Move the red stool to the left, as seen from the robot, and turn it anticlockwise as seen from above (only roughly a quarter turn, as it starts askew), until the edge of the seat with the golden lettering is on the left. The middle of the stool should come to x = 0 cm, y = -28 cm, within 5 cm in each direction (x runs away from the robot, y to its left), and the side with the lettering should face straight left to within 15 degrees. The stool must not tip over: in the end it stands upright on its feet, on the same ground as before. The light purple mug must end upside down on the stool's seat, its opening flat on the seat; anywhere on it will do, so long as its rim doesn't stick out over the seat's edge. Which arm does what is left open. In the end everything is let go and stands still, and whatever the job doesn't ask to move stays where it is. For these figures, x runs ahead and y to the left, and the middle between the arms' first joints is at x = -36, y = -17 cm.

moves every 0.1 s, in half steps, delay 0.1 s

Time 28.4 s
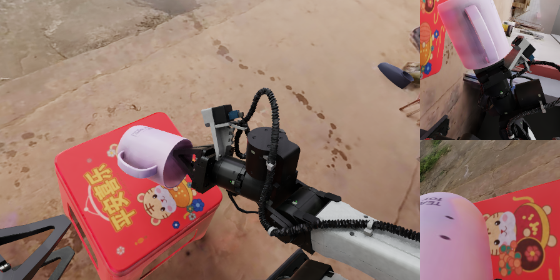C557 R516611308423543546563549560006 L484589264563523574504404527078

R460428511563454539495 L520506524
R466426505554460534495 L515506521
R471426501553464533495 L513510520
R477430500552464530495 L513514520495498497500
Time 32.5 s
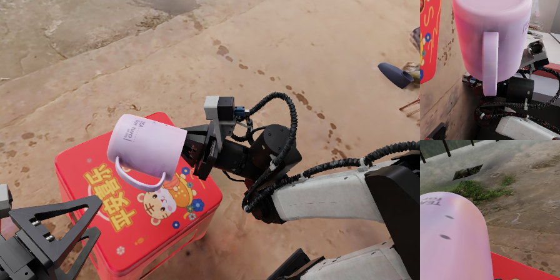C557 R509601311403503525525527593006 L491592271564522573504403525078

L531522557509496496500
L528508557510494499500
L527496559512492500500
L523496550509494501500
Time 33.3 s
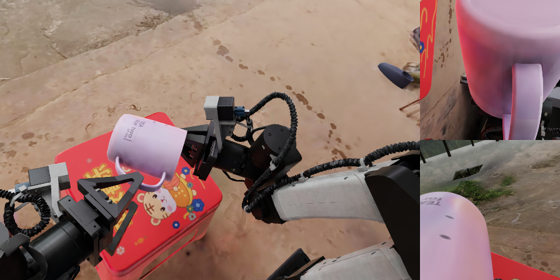C557 R509601311403503525525527593006 L501599283565520573503403524078

L512488541507494500500
L510488537506494499500
L513488536506496499500
L511486535506496499500
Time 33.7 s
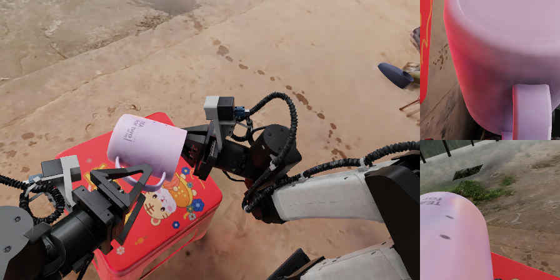C557 R509601311403503525525527593006 L504599286564520574503403524078

L507486530506496501500
L504486524506498501500
L502486520504498500460
L502488520504498500460
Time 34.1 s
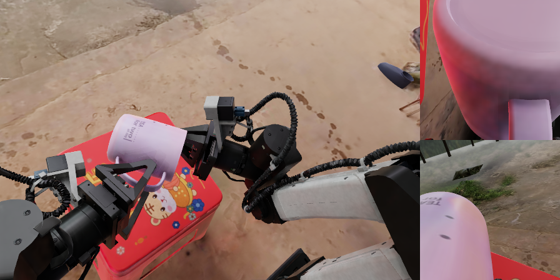C557 R509601311403503525525527593006 L505599288564520574503403523068

L499488516504498500460
L499488513504498500461
L496492510503498499470
R500494500 L493502503498498499487
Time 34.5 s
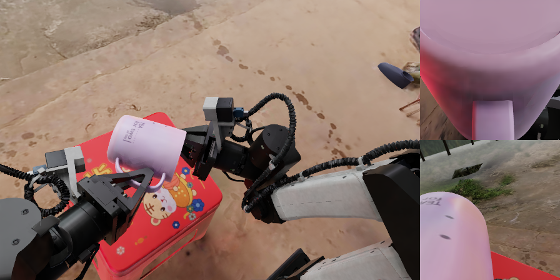C557 R509602311403503525525526593006 L504597289564517575503402520013

R500496500 L494502501498498499487
R500496500 L499502502498498499487
R500494500
R500496500
R500496500
R500496500
R500496500
R500496500
R500494500
R500496500
R500496500
R500496500
R500496500
R500496500
R498496499
R500496500
R500496500
R500496500
R500496500
R500496500
R500496500
R500496500
R500496500
R500496500
R500496500
R498496499499500502535
R498496499499500502535
R500496500503500499525
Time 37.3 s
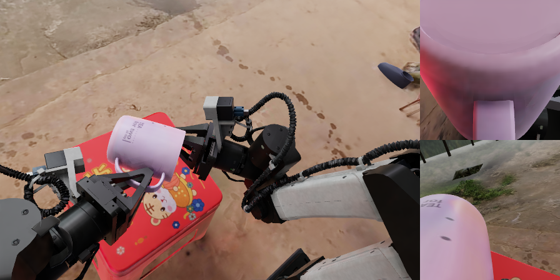C557 R509601311403503525525528593027 L504598289563518576502402521013

L502496501
R530502493507500497500 L497494501
R561506486505500496500 L492494502
R565512482505500496500 L493494503
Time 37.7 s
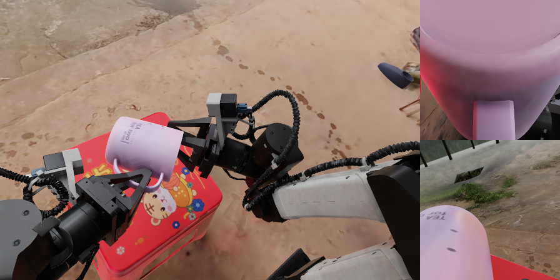C557 R511599312403501526525529592039 L504598289562518576502402522013

R570518470503498495500 L489494503
R572518467503494495500 L486494503
R562518465503494495500 L486492503503506502490
R545514474504492493500 L493494503506508509490
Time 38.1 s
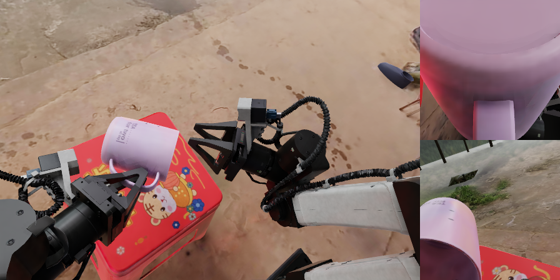C557 R526598312405501531530529591039 L502599289561519577501403524013

R526514481501490494500 L500496500508510517490
R534512498500490493500 L503500502513512532490
R545510514499492494500 L503502502519512542490
R552504525500494493500 L502498504524512552490
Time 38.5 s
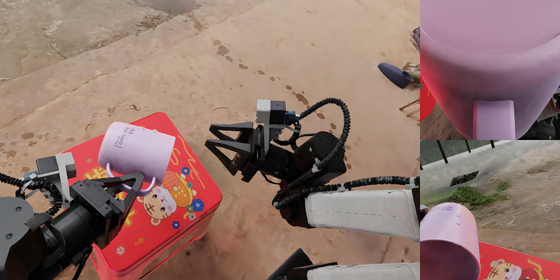C557 R532596313404500529528528592039 L501603288561526575511404525013

R551502524500492493500 L500496504526512556490
R540510515497490493500 L499492506527512559490
R531514507496490495500 L503484507530512561490
R513522494495490497500 L506480506530514561490
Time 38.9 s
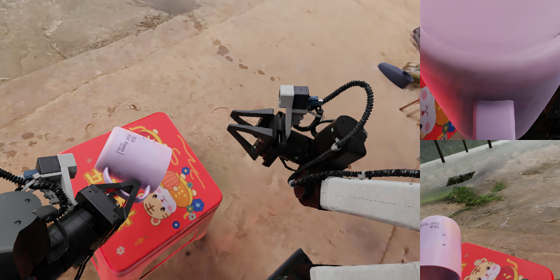C557 R539593319404501529528526592039 L500609287556536574531408521013

R505526489495492497500 L505478508532514562490
R497526489497494498500 L502478508530512561490
R498526492 L501478510530512561490
R499526494 L501476510530512561490
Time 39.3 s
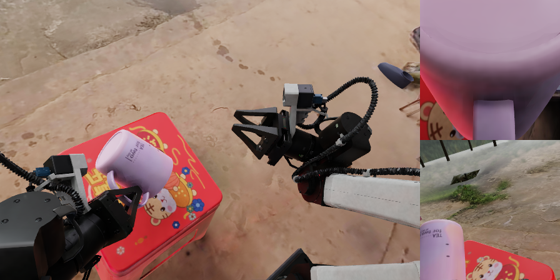C557 R541593318404501527526526593039 L500613286549546574556418514013

R499526494 L499478509530512561490
R499526494 L499480509530512561490
R500526496 L497484508529512560490
R500526496 L498490503527510559490
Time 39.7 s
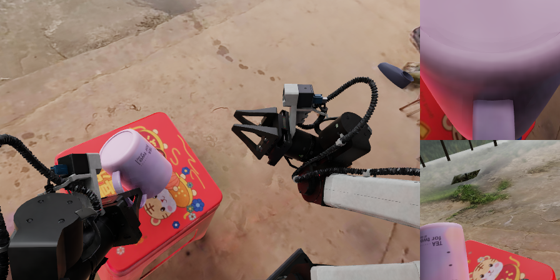C557 R540593318404501526526526593039 L500615287538552576579438503013

R500526496 L497494501526510561490
R500526496 L499492502527510559490
R499526497 L497484508529510560490
R499524497 L496480514531510559490
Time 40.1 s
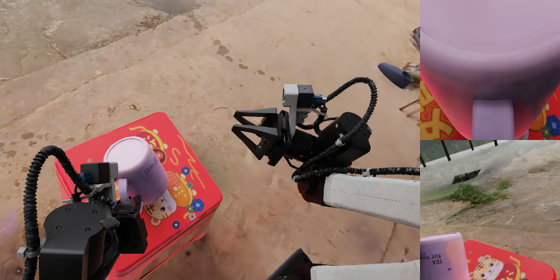C557 R541593318403501526525527593039 L500621284527559576592461497013

R499520494 L495476516534510559490
R499516494 L495482516533510556490
R499516494 L496488518531508552490
R499516494 L497506520527506540490
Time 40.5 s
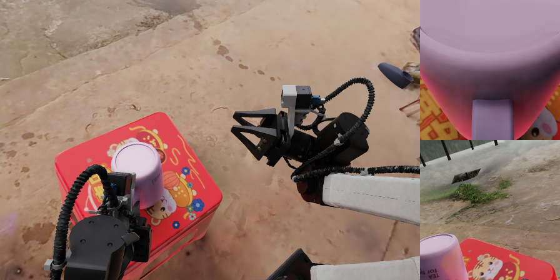C557 R541594318403501526525527593039 L500623283517559579598484491013

R499516494 L499528521521504527490
R499516494 L500534519517504515490
R499514494 L500534514514502508490
R499514494 L501534506506502506490
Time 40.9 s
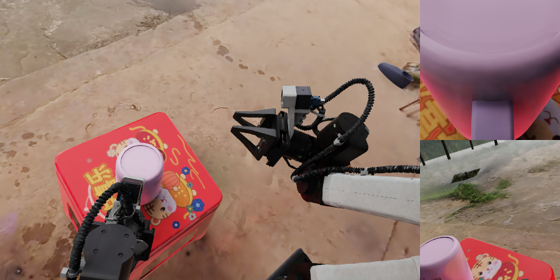C557 R541594318403501526525525593039 L499627286512553584599497488013

R499510494 L501536498
R499508497 L503532495497502505490
R499508497 L503530492495502504490
R499508497 L502528489492502505490
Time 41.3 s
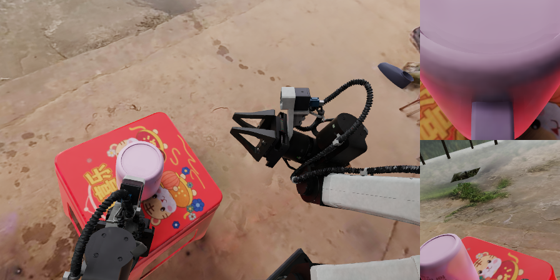C557 R541595318403501526525525593039 L499628287511549587599499488013

R499508497 L503528488491502504490
R499506497 L503528488491502504537
R499506497 L502528489491502504537
R499506497 L504528490491502504528
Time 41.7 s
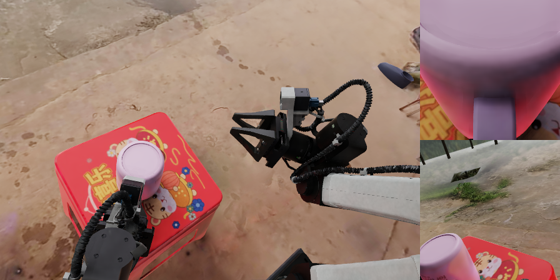C557 R541595318403502526525526593039 L499630287511549586599499488048

R499506497 L505520492493504503500
R499506497 L502506478494504501500
R499506497 L501498465
R499504497 L499478445
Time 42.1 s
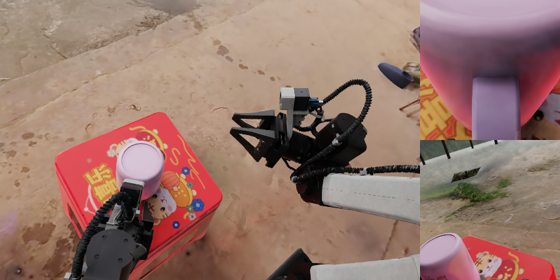C557 R541595318403502526525526593039 L499632285510552585599499488049

R499504497 L497446437
R499504497 L498440450506502501500
R499502497 L499446452
L498464454
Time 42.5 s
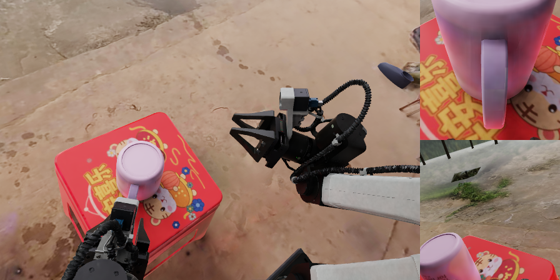C557 R541595318403502526525526593039 L497625277510550586599499488049

L500470451494504501500
L500470458494504501500
L501480465494504501500
L503490469493504503500
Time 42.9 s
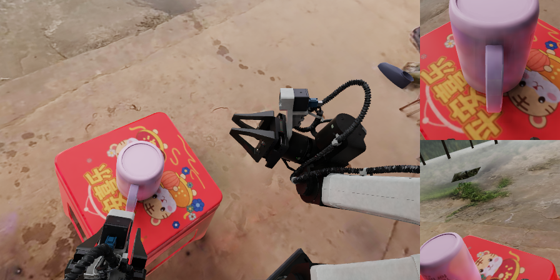C557 R541596318403502526525527593039 L497617271510549587599499489049

L503496472493504503500
L503494476494504501500
L502488478
L504486479
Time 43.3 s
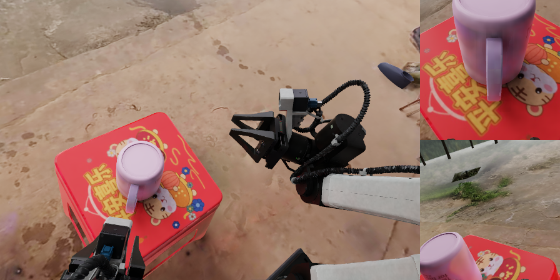C557 R541596318403502526525528593039 L496616267510551585599499489049

L504486479
L503490483
L504496486
L505498492
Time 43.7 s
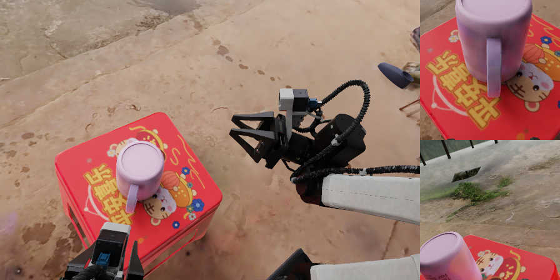C557 R541596318403502526525528593039 L496615266510551585599499489049

L504498493
L506494494
L505494496
L505494496
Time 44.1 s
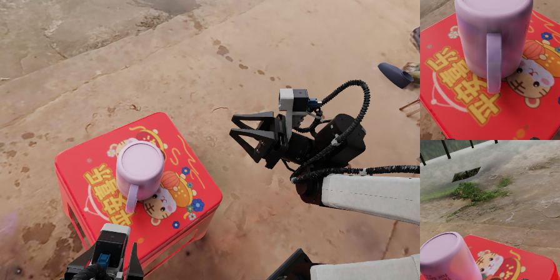C557 R541596318403502526525528593039 L496615265510553584599499489049

L505492496
L505492496
L505492496
L505492496
L505492496
L505494496
L504498498
L504500498
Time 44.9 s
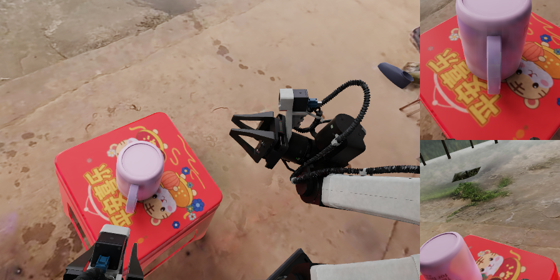C557 R541596318403502526525528593039 L496614265510552585599499488049

hold
hold
L504500500
L504498500
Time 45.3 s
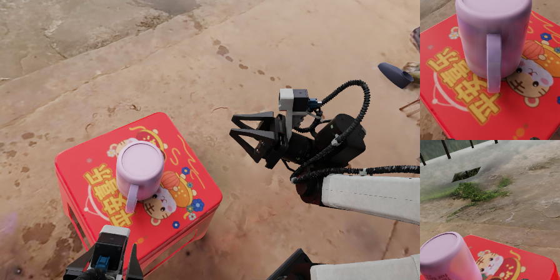C557 R541596318403502526525528593039 L496615265510552585599500488049

L504498500
L504498500
hold
L504498500
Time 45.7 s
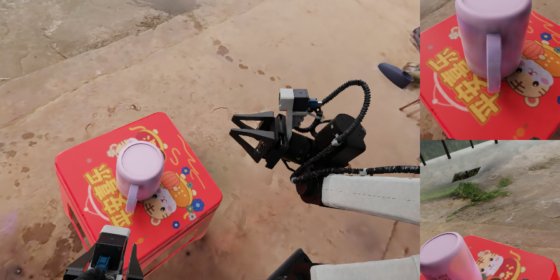C557 R541596318403502526525527593039 L496615265510552585599500488049

L504498500
L504498500
hold
hold
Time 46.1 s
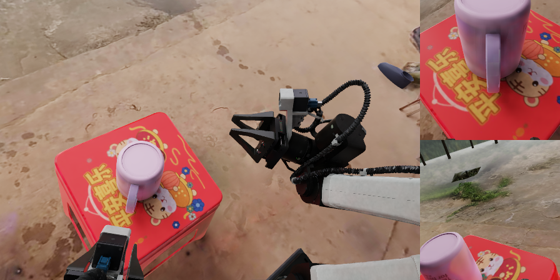C557 R541596318403502526525527593039 L496615265510552585599500488049

hold
hold
hold
hold
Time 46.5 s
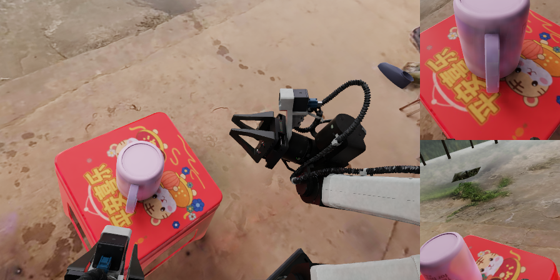C557 R541596318403502526525527593039 L496615265510552585599500488049

done
